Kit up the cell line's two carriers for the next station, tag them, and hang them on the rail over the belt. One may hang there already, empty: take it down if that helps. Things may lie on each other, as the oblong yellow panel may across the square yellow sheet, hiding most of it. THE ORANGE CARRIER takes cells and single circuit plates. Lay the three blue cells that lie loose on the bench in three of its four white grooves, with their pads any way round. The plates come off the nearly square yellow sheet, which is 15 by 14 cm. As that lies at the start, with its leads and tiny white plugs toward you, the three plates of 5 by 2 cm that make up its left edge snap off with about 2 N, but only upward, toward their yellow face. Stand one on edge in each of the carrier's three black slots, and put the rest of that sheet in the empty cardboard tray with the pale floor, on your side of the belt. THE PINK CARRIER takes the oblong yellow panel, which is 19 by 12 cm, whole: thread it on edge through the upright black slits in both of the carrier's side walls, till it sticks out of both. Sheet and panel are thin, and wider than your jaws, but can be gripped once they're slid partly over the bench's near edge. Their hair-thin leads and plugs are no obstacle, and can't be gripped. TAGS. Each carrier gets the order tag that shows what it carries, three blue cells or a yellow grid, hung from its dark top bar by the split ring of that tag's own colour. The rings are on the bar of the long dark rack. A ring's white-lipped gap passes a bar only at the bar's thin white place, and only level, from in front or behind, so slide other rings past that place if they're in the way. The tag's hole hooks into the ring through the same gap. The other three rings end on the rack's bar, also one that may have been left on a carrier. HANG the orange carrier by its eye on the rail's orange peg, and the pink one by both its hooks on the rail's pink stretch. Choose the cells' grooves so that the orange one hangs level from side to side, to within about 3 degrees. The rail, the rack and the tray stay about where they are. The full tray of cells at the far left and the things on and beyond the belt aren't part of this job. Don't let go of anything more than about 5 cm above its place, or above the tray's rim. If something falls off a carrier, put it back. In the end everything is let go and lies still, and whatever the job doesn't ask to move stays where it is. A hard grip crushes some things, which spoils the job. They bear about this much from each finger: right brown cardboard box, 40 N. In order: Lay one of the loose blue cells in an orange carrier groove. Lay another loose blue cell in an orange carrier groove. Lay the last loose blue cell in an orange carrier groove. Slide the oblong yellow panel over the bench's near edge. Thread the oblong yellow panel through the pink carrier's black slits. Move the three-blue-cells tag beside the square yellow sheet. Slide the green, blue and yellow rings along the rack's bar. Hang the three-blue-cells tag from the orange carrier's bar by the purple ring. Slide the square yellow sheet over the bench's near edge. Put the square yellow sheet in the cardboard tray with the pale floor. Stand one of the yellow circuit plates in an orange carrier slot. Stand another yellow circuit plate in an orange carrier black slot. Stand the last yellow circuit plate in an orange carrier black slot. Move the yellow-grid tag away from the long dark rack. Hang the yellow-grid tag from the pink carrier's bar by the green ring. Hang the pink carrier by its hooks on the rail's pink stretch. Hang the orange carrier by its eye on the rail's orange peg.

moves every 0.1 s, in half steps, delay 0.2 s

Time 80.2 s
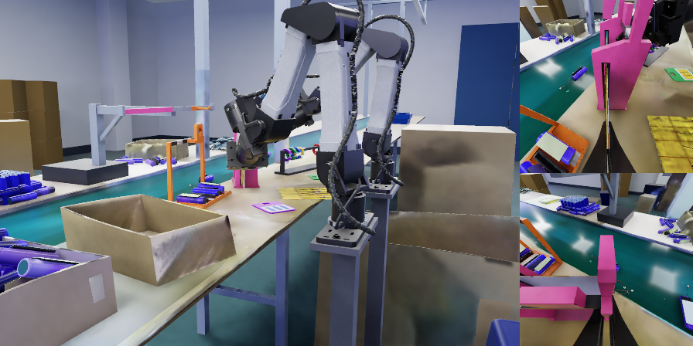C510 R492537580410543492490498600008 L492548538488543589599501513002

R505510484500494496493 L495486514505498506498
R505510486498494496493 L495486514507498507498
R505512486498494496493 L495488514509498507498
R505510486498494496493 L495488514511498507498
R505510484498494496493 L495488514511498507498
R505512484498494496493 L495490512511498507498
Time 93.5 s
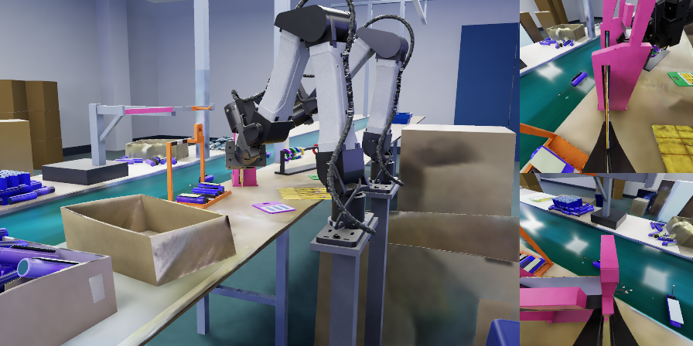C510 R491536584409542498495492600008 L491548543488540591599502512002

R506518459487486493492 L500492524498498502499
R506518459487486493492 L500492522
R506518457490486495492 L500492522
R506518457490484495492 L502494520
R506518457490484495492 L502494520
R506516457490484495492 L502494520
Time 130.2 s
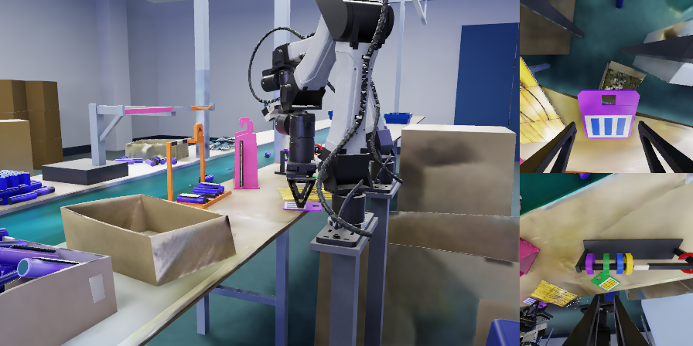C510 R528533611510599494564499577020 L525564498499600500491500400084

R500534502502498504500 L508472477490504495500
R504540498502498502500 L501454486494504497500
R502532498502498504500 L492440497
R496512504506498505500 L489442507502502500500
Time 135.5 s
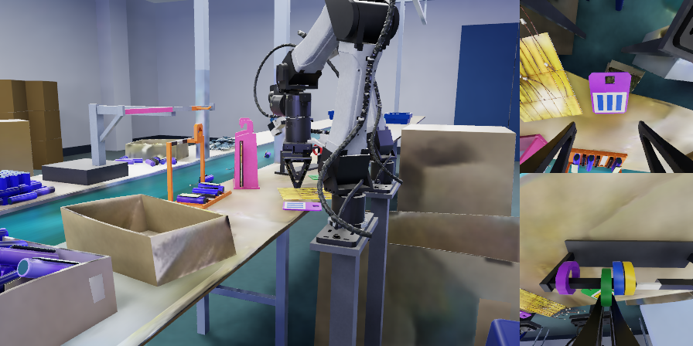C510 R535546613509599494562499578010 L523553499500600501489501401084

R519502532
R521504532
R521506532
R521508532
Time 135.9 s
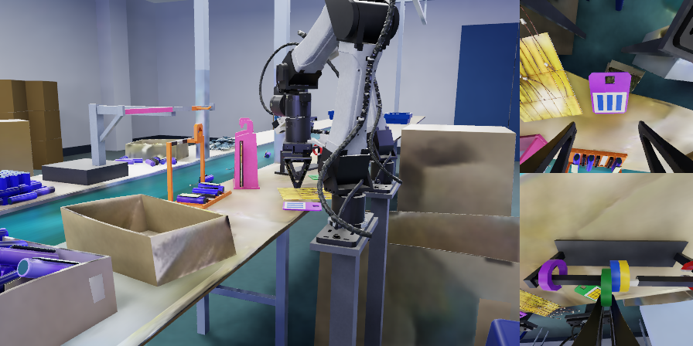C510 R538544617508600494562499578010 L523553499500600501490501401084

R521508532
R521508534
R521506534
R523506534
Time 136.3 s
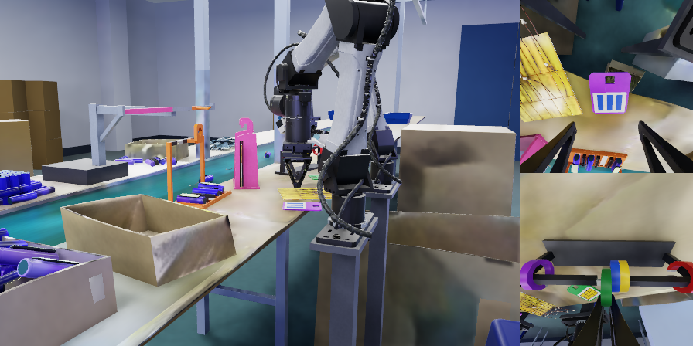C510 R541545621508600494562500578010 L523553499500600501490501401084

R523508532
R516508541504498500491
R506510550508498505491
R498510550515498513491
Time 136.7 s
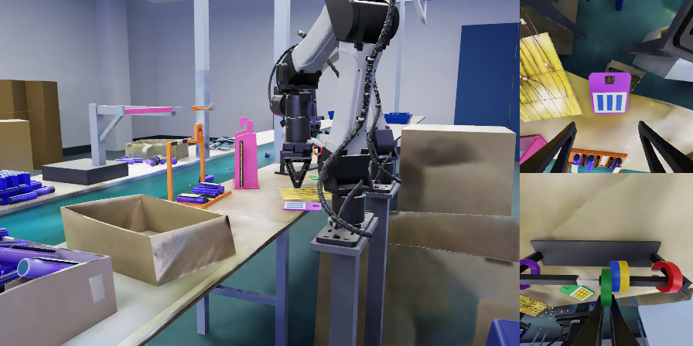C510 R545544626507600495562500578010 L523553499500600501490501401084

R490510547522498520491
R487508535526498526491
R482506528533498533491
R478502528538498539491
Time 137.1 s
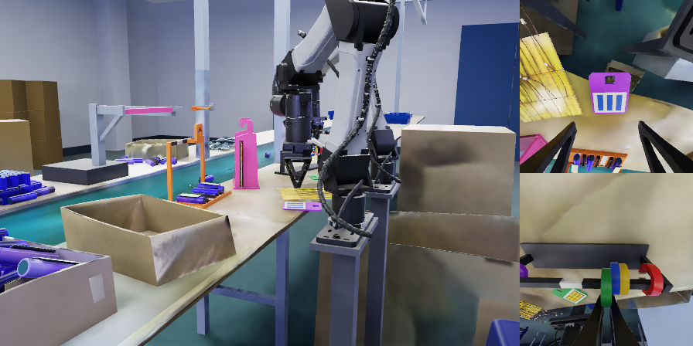C510 R547545629504600498562500578010 L523553499500600501490501401084

R474494528540498543491
R472488529540498543491
R470486527540496543491
R470486525540496543491
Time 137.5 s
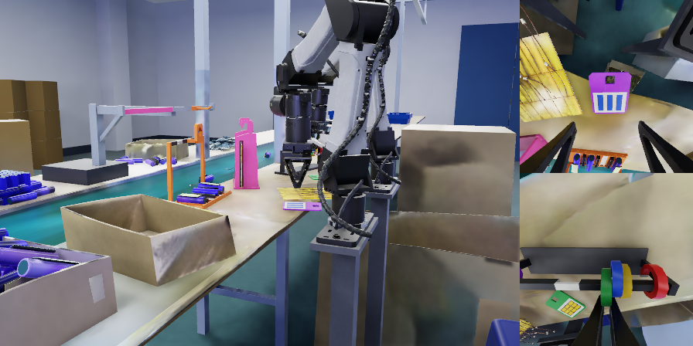C510 R548547628489599511563499578010 L523553500500600501490501401084

R470486525540496545491
R470484527540496545491
R470480527540496545491
R470476527542496545491
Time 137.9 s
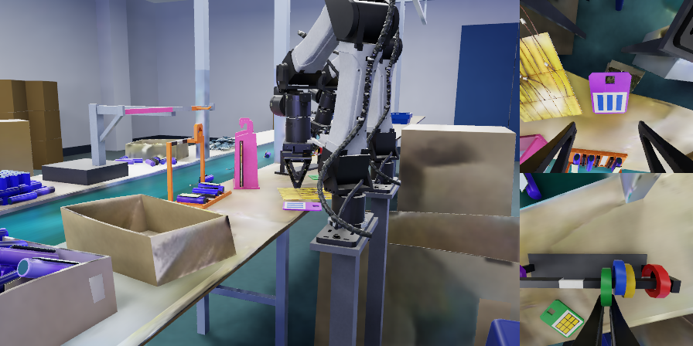C510 R547549627471592525563499578010 L523553500500600501490501401084

R472474527542496545491
R472470529544494544491
R472466529544494542491
R472464527546494542491
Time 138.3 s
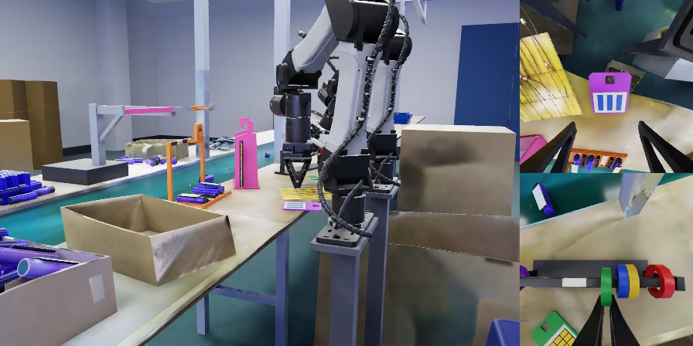C510 R547549627458584535564499577010 L523553500500600501490501401084

R472460527546494542491
R478468520542496541491
R481474516538498539491
R487484507529498532491
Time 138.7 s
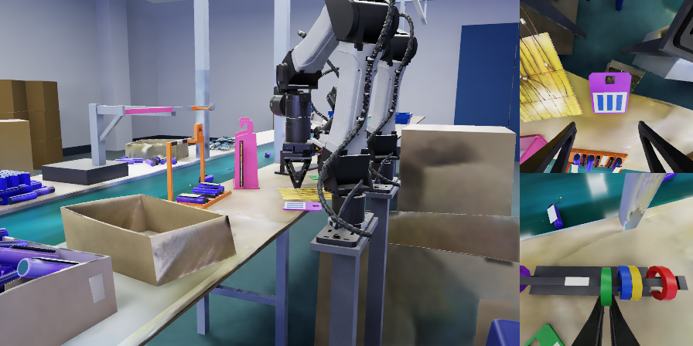C510 R546551626446571545563498578010 L523553500500600501490501401084

R490490501522500524491
R492490501516500517491
R492488501511500513491
R494488501507498509491
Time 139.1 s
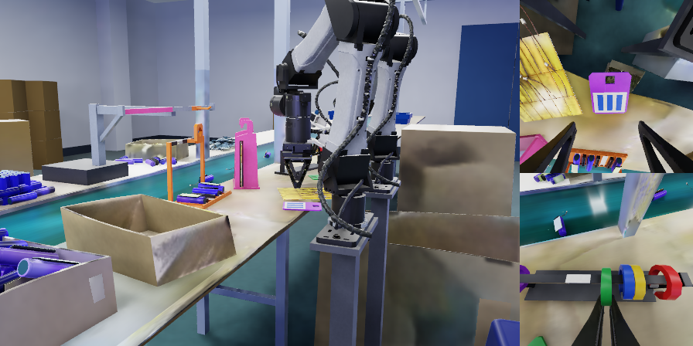C510 R546552626440561551563498577010 L523553500500600501490501401084

R494488503507498509491
R494488503507498507491
R494488503507498507491
R494488503506500505491
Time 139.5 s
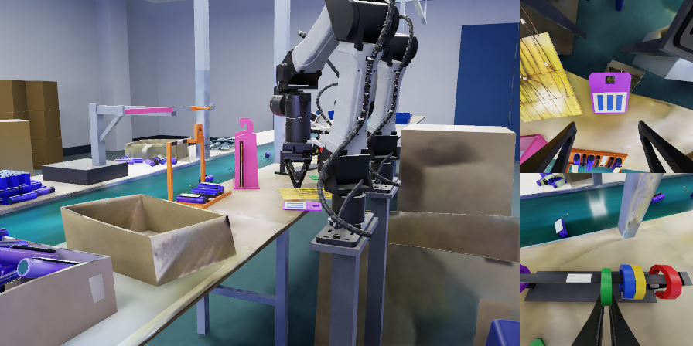C510 R546552626439560551563499577010 L523553500500600501490501401084

R496488504505500506491
R496490504
R496492504
R498494504
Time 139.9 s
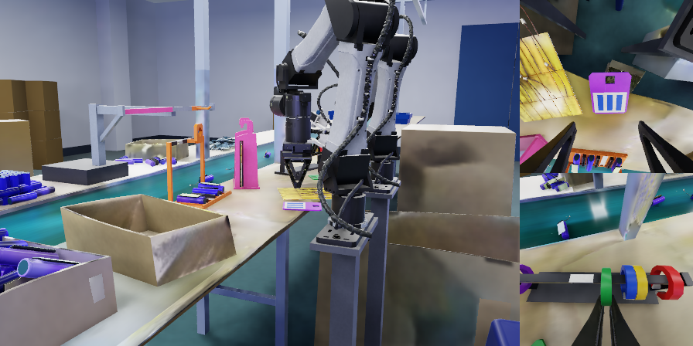C510 R545551626437558552563499578010 L523553500500600501490501401084

hold
hold
hold
R500498502502500500491
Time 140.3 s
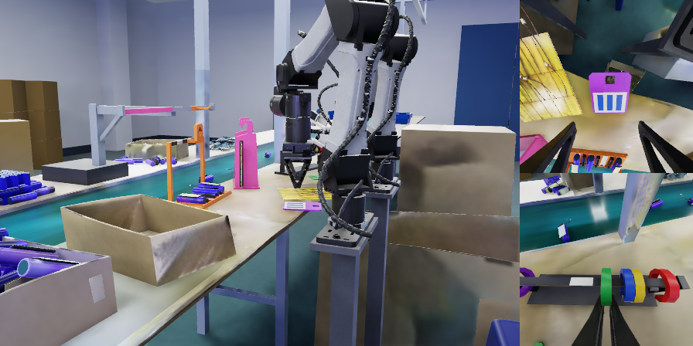C510 R545550626436557553563499577010 L523553500500600501490501401084

R500494504504500500491
R499498506
R499504506
R498514502
R498524498496500498491
R500528496494500497491
R502522496494500499491
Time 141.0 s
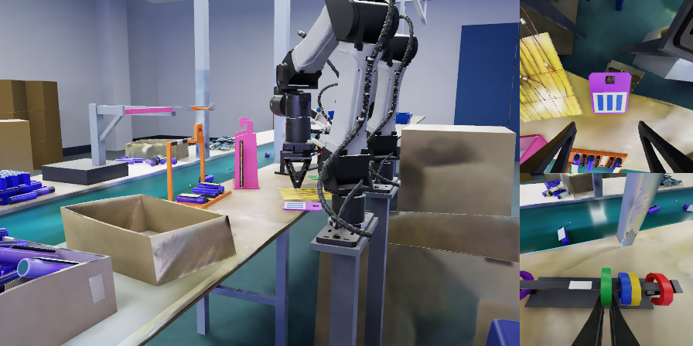C510 R545550627436555554563497577010 L523553500500600501490501401084

R502516498496502498518
R500514498496500498518
R500514496496500498515
R502514496
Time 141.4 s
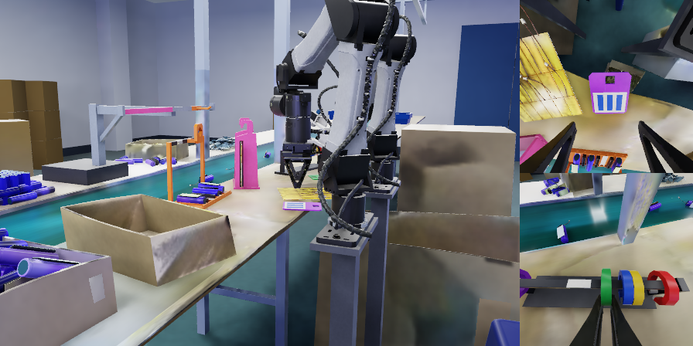C510 R545551627436555554563498577026 L523553500500600501490501401084

R502512496
R502510498
R502508498
R500504498
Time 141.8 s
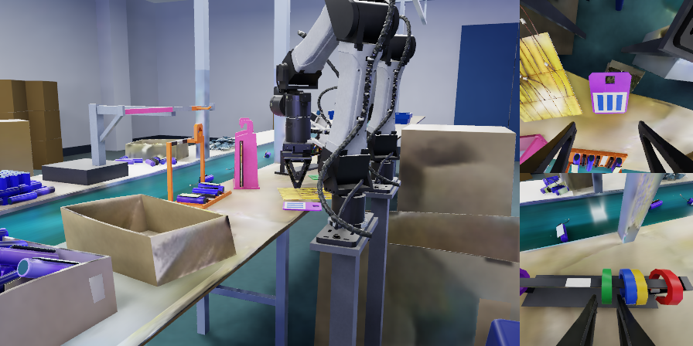C510 R545552627436556553563499577027 L523553500500600501490501401084

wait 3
R507498489498498498500
R514498475494498497500
R523496466492498497500
R529496461490498495500
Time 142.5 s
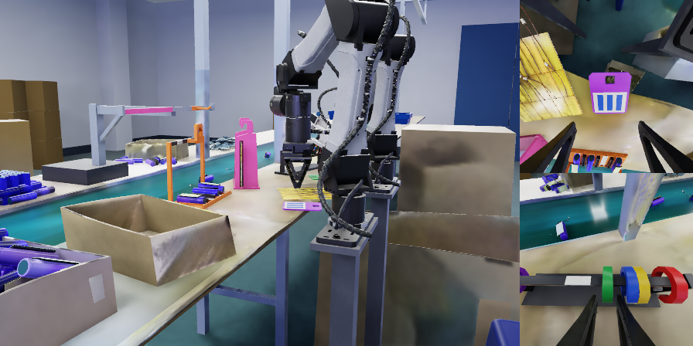C510 R545553626437557552563500577027 L523553500500600501490501401084

R539506460481506490500
R546520454472514482500
R526512452466512473500
R504502455463508463500
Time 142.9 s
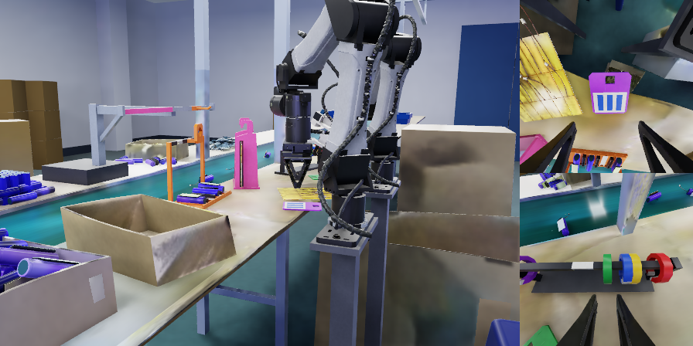C510 R550552621441562551566501575027 L523553500500600501490501401084

R482484459462504457500
R476478458462504455500
R482484451460506451500
R487494447455508450500
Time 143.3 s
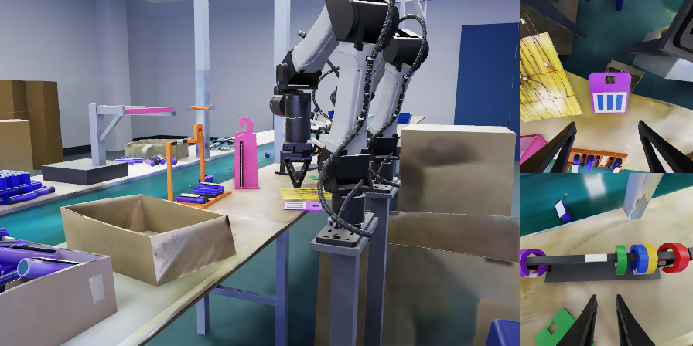C510 R546548617452577542565500576027 L523553500500600501490501401084

R491494445453508448500
R493488444453510446500
R493482442455508446500
R495480440455508446500
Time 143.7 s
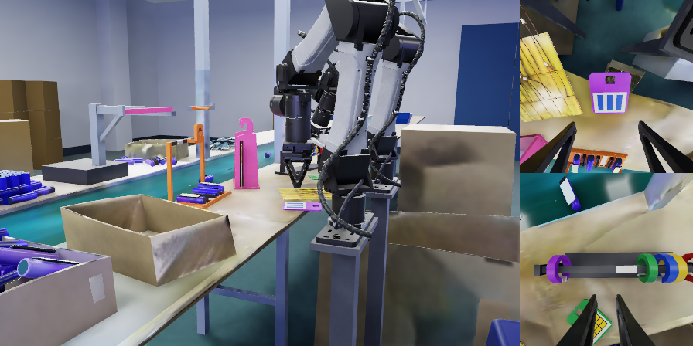C510 R538545612470592525564500577027 L523553500500600501490501401084

R495478442457506446500
R493474444457504446500
R478476460466502455495
R464476475475500462495
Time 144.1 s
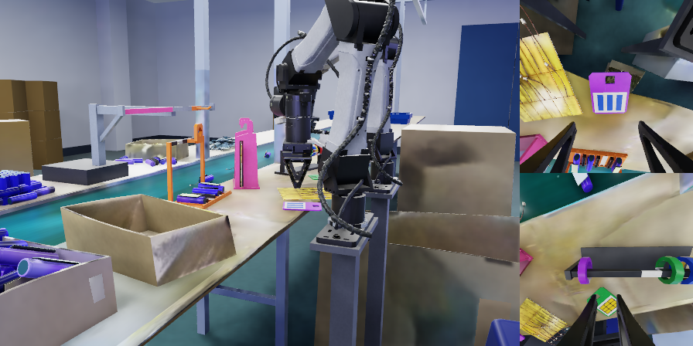C510 R530541607491599507564500577027 L523553500500600501490501401084

R482492477479500470500
R502506476484502475500
R526508474486502479500
R526500480490502483500
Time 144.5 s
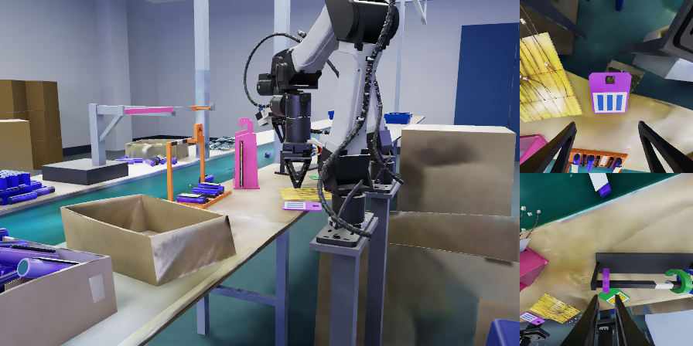C510 R521541607502600499563500578022 L523553500500600501490501401084

R521496484493500487500
R517496486493500489500
R515496487493498491500
R515496489495498490500
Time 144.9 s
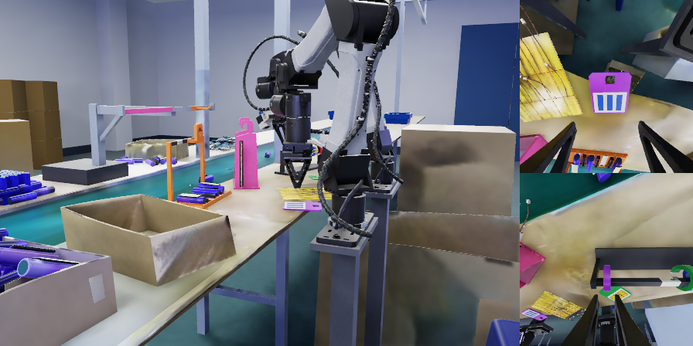C510 R523541605505600497564499577022 L523553500500600501490501401084

R511496491495498492500
R507496493497498494500
R504496496
R504498498
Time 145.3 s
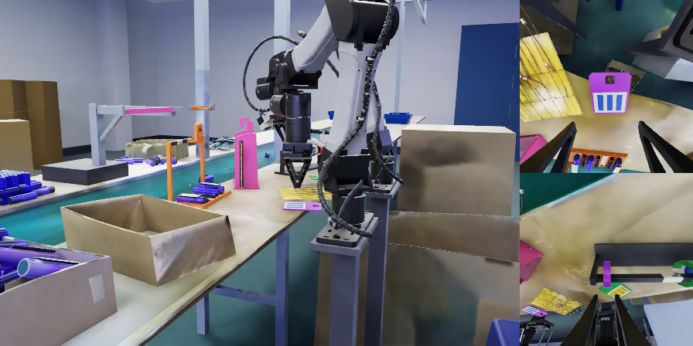C510 R524541604509599494564499577022 L523553500500600501490501401084

hold
hold
hold
hold
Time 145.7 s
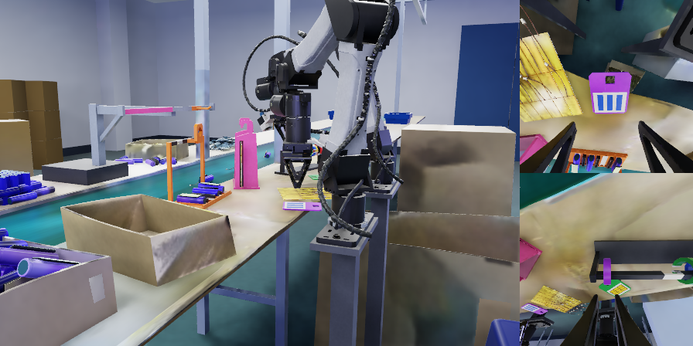C510 R525541604510599494563498577022 L523553500500600501490501401084

R498506502
R498514504504500504500
R500522504
R502530500
R504530500
R502528500
R506526497502500502500
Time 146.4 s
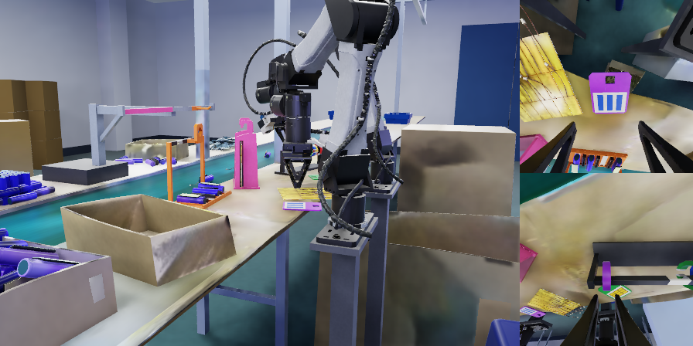C510 R525544604510599494563498577022 L523553500500600501490501401084

R508524495500500500500
R506516497
R504510498
R502506498
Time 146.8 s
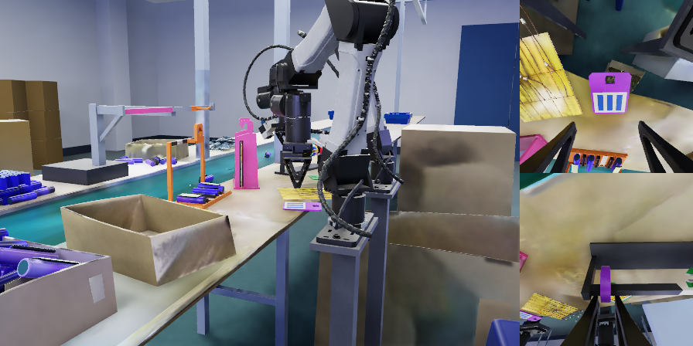C510 R526548603511599494563497577022 L523553500500600501490501401084

R502506496
R502506496
R502504496
hold
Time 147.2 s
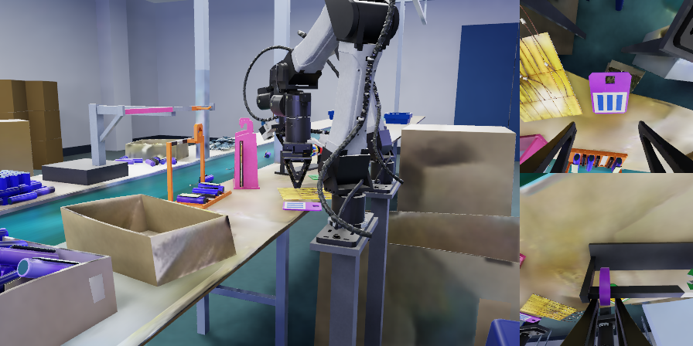C510 R526549603512599495563497577022 L523553500500600501490501401084

hold
R498496498500500504492
R498496498500500504492
R500494500500500502488
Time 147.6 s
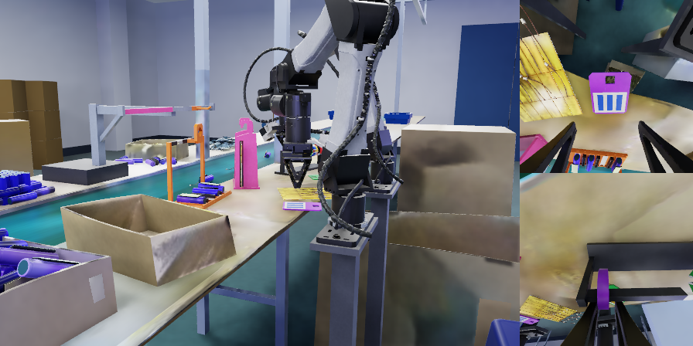C510 R527549603512599495563497577019 L523553500500600501490501401084

R498494502502500502490
R500494502502498502492
R500496502502498500495
R500498502500500500495
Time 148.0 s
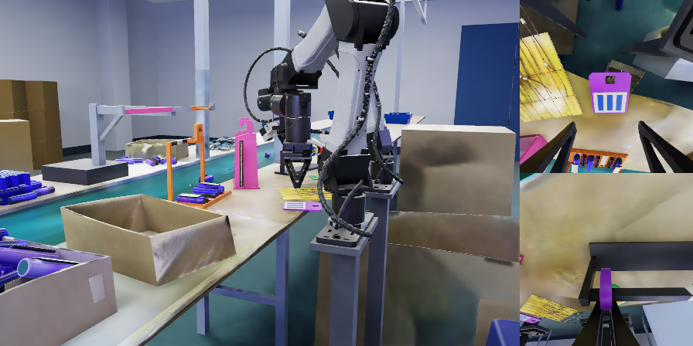C510 R526549603511599494563498577010 L523553500500600501490501401084

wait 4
R489492509504500504491
R479484518509498509491
R478482522516498519491
R478484526522498526491
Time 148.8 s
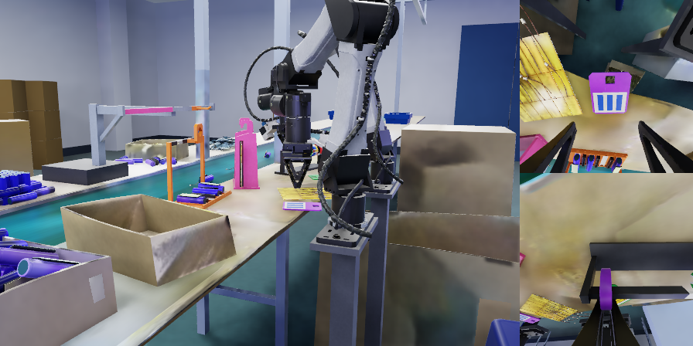C510 R526548603510599495563498578010 L523553500500600501490501401084

R486488523527498532491
R488492523529498536491
R488496525529500538491
R488498527529500538491
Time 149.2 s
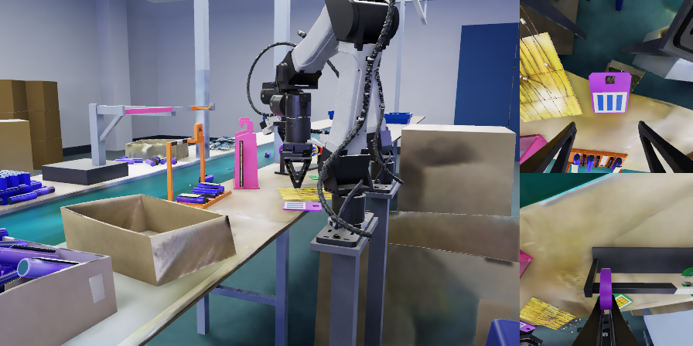C510 R526547604498600505562497579010 L523553500500600501490501401084

R486498527530500540491
R484496527532498539491
R482494528532498539491
R480490528532498541491
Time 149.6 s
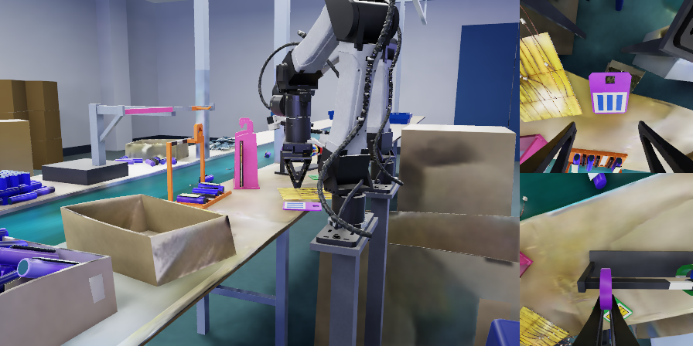C510 R528547604483597517562498578010 L523553500500600501490501401084

R479488530532498541491
R481486530534498541491
R479484532534498541491
R479480532534498543491
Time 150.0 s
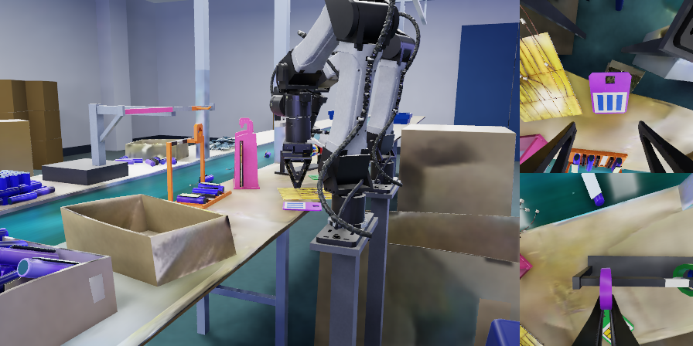C510 R529548605468590528562498578010 L523553500500600501490501401084

R479476534536500543491
R479472534538498543491
R479468536538498545491
R481462536540500545491
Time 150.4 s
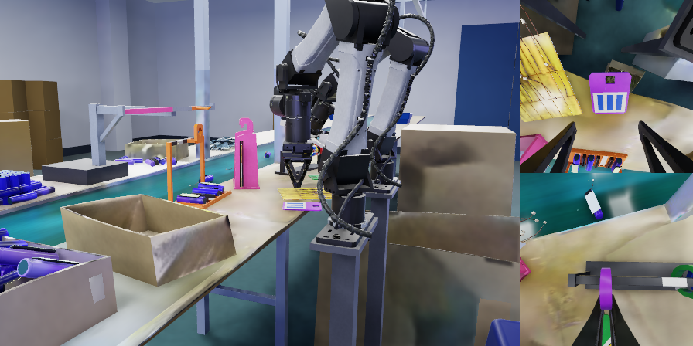C510 R530550605454580538562498578010 L523553500500600501490501401084

R487468533536500541491
R490472527533500537491
R498484522527502530491
R505496516520504520491
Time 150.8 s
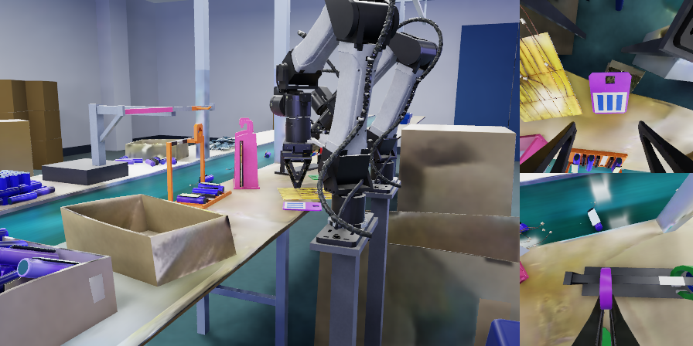C510 R531551606442567546562500579010 L523553500500600501490501401084

R503494516515504515491
R501492514511504509491
R499488514509504507491
R497482516511504507491
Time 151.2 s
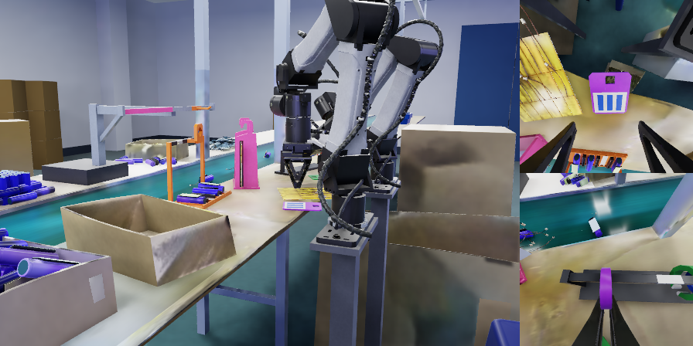C510 R531552607438560550562500579010 L523553500500600501490501401084

R498488518511504507491
R496492518511504507491
R497500516508504505491
R499508514504504504491
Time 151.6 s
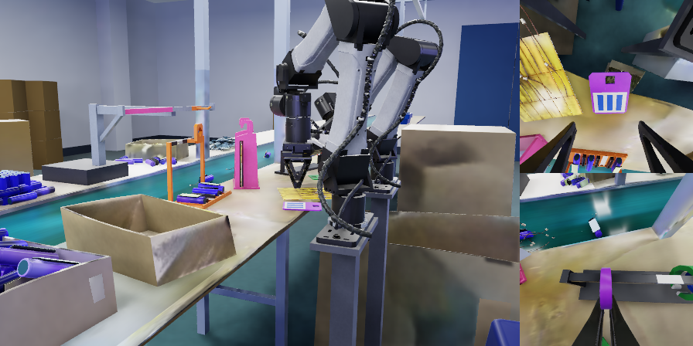C510 R531552607437560550562499579010 L523553500500600501490501401084

R501506512504504504491
R501504510504504504491
R503502508504504504518
R503502508504504504518
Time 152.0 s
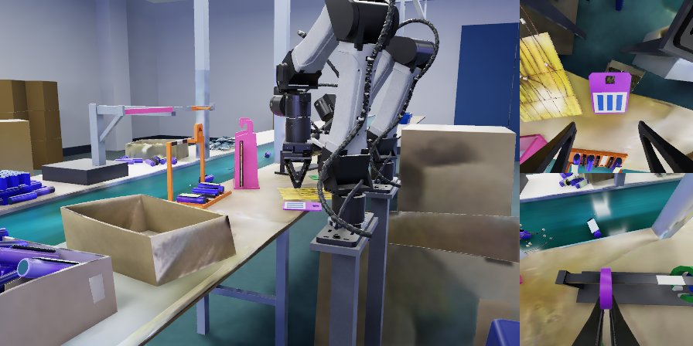C510 R531553608437559551562499578010 L523553500500600501490501401084

R503502508504504502515
R501498510504504504500
R499494510
R499494508
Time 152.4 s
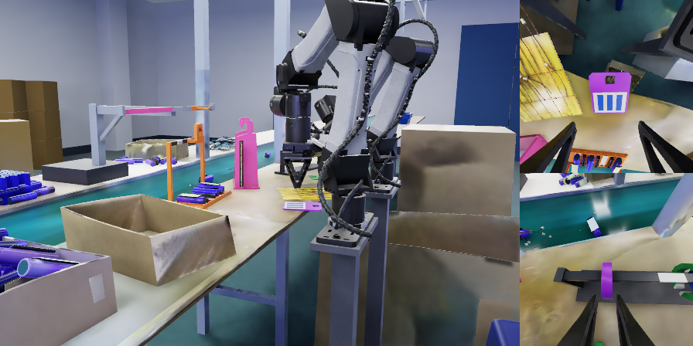C510 R531554608438559551563499578026 L523553500500600501490501401084

R498496504
hold
hold
hold
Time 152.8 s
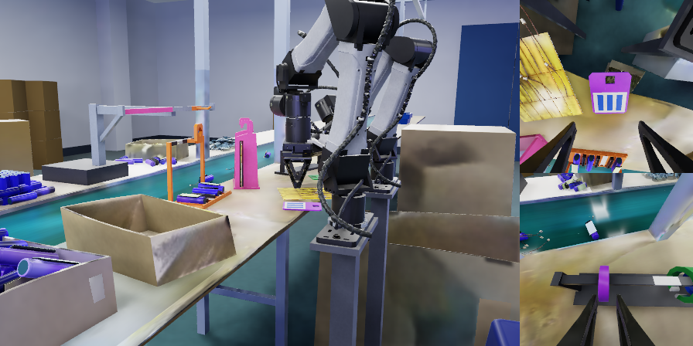C510 R531553609437557553563498578026 L523553500500600501490501401084

hold
R513506485494498497500
R524508472489498491500
R535510463487498489500
R538510456485498487500
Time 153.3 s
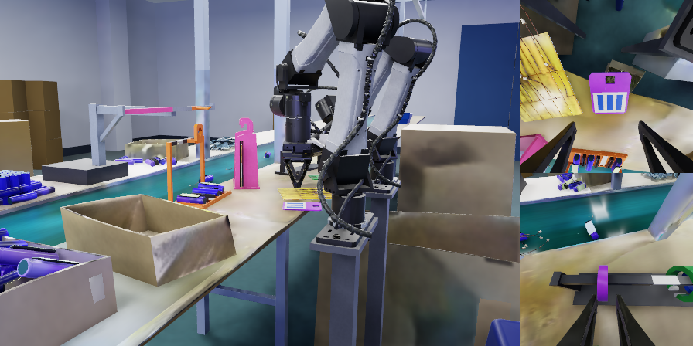C510 R532553608438558553564498577026 L523553500500600501490501401084

R542516456480500480500
R544518456476500474500
R531508467469500465500
R517490484466500459500
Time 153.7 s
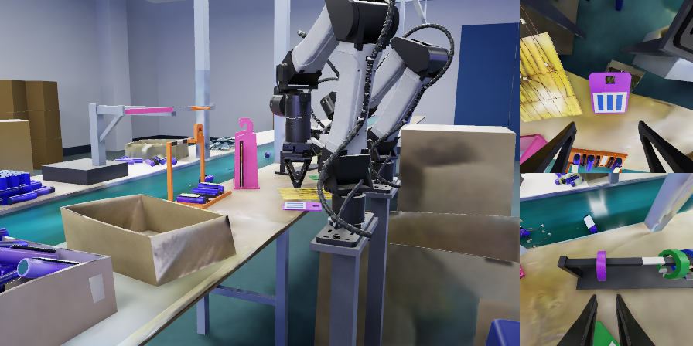C510 R538552603442564550565500576026 L523553500500600501490501401084

R503478492464498455500
R505484486460496451500
R510494477455496446500
R516490475455498446500
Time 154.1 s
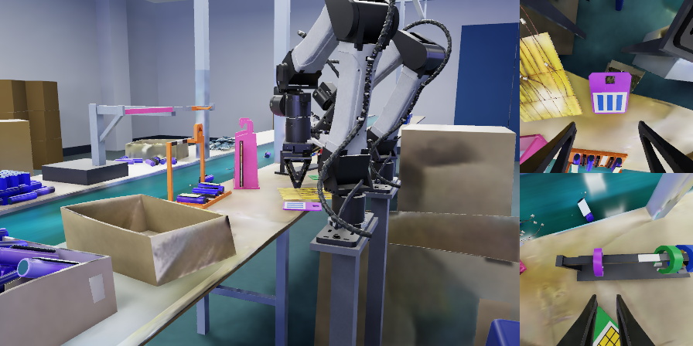C510 R537548605455580540566499575026 L523553500500600501490501401084

R516486473455498446500
R519482470453498446500
R519480468453498446500
R519476468453498446500
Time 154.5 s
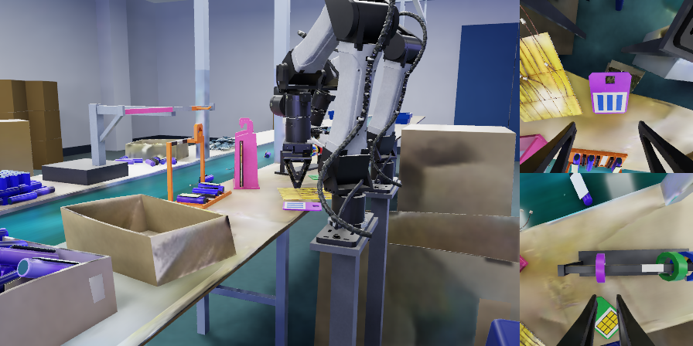C510 R534545607475594523565499576026 L523553500500600501490501401084

R505476484460498453500
R490474499468498461500
R494490495475498468500
R504504482478496474500
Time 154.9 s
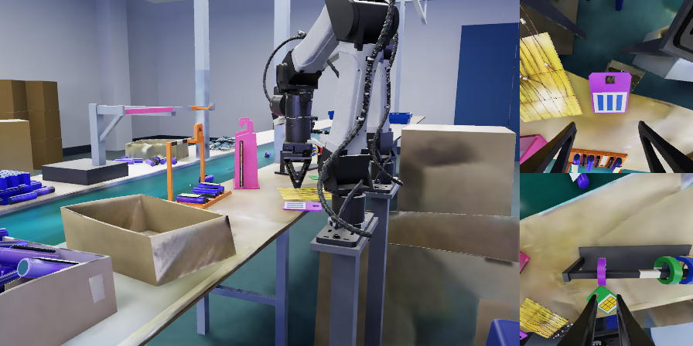C510 R530542611494600507565499576026 L523553500500600501490501401084

R519508470482498479500
R520500472487498485500
R514492477491498491500
R510490479491496491500
